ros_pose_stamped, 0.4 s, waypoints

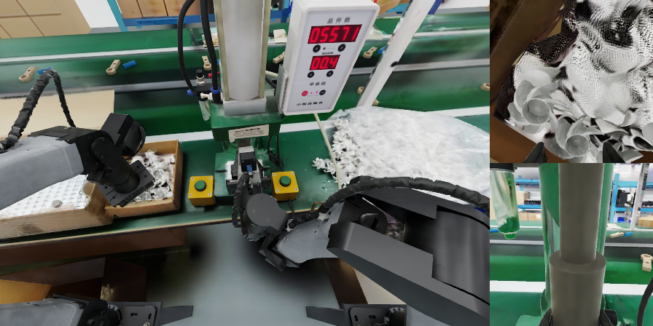R 347 18 144, 99 13 9, 13 -99 2, 30. L 279 298 68, 15 17 -97, 72 -70 -1, 43. Camera 47 11 545, 57 1 -82, 1 -100 -1
right_pose: {position: {x: 0.3468, y: 0.0181, z: 0.1437}, orientation: {x: -0.672, y: -0.052, z: -0.738, w: 0.040}}
right_gripper: {position: 0.0302}
left_pose: {position: {x: 0.2788, y: 0.2984, z: 0.0676}, orientation: {x: -0.915, y: -0.386, z: -0.102, w: 0.047}}
left_gripper: {position: 0.0429}

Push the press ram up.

right_pose: {position: {x: 0.3452, y: 0.0213, z: 0.1455}, orientation: {x: -0.670, y: -0.057, z: -0.738, w: 0.053}}
right_gripper: {position: 0.0000}
left_pose: {position: {x: 0.2801, y: 0.2964, z: 0.0472}, orientation: {x: -0.915, y: -0.388, z: -0.105, w: 0.047}}
left_gripper: {position: 0.0401}
